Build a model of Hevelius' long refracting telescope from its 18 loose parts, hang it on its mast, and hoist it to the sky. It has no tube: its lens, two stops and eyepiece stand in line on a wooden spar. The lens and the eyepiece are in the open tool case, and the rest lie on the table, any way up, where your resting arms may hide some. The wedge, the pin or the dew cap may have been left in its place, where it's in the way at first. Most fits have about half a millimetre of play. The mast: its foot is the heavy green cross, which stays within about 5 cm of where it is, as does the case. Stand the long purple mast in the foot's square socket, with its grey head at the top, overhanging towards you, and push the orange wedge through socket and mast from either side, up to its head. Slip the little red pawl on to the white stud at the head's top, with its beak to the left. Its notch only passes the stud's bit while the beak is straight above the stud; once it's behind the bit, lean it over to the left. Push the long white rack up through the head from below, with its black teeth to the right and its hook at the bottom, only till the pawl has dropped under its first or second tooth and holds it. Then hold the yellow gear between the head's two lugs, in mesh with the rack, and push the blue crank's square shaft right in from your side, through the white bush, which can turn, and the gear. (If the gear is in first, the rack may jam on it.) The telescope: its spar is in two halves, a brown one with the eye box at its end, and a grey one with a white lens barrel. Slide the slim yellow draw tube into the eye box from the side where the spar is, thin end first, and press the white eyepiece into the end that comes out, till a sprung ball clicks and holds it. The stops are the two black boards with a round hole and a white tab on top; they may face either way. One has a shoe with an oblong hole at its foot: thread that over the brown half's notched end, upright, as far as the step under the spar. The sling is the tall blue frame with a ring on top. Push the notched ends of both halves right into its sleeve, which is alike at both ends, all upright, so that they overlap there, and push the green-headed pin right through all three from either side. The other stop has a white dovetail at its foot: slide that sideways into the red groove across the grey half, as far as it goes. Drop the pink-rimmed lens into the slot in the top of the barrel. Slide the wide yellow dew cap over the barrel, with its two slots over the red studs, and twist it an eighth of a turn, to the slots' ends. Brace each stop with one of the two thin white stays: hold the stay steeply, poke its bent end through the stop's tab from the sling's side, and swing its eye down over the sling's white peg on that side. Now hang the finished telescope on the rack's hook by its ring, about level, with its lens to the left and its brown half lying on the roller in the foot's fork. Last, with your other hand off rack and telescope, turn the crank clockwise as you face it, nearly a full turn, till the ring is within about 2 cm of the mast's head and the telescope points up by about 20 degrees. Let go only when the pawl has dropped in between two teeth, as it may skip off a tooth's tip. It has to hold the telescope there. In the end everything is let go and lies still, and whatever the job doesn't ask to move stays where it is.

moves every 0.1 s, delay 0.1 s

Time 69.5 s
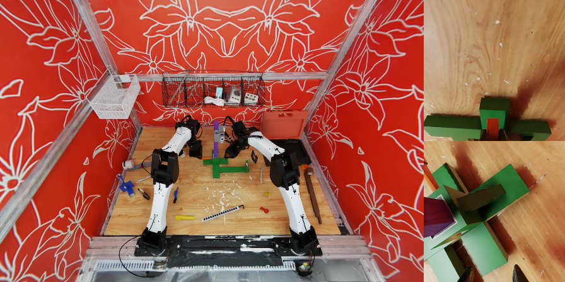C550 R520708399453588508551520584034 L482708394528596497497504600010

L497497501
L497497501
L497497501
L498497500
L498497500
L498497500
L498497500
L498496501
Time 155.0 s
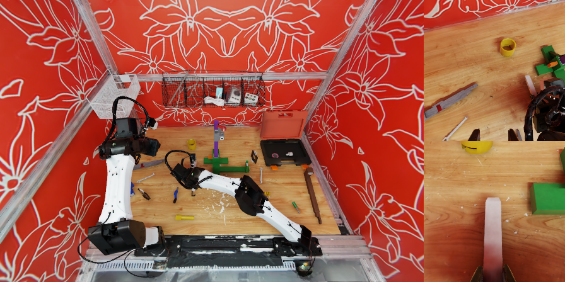C550 R474714377498571571600501502016 L437649371518574565596500474026

R502504499
R502503499
R501502500
hold
hold
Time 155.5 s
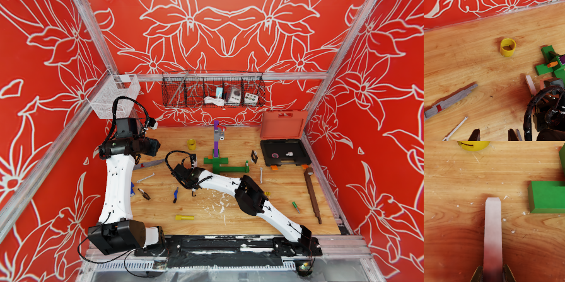C550 R475715377499571570600500502016 L437649371517574565596501474026

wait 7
R498501497
R496503495499499500490
R496503496
R496505495
R496504496
R496502496
R496502496
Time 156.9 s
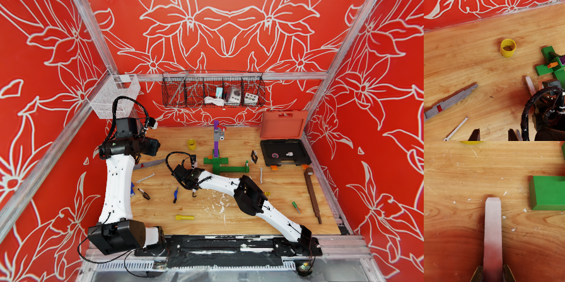C550 R475717377499572570600499502016 L437649371517574565596501474026

R496502496
R497502497
R498502497
R498503497
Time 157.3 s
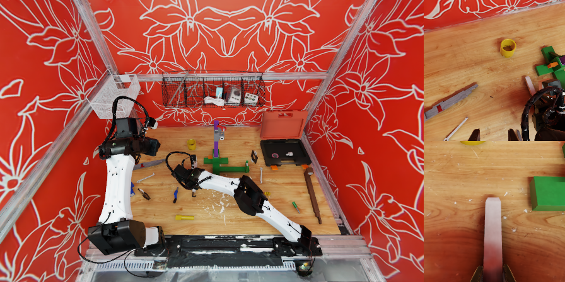C550 R475717377499571570600500502016 L437649371517574565596501474026

R498502497
R499501498
R499501498
R499501498
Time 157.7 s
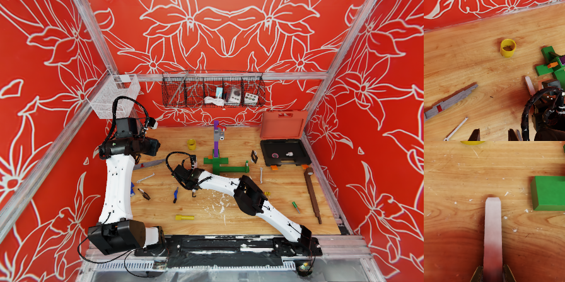C550 R474718377498571570600500502016 L437649371517574565596501474026

R500501497
R500501498
R500501498
R500501498
R500501498
R500501498
R500501498
R500501498499499499514 L500499500500500500506
R500501498499499499514 L500500500500500500506
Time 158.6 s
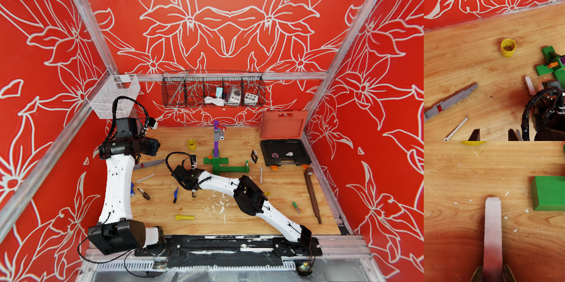C550 R474718377498571570600500502017 L437649371517574565596501474028

R500501498499499499512
R501499501
R502498503
R503497503
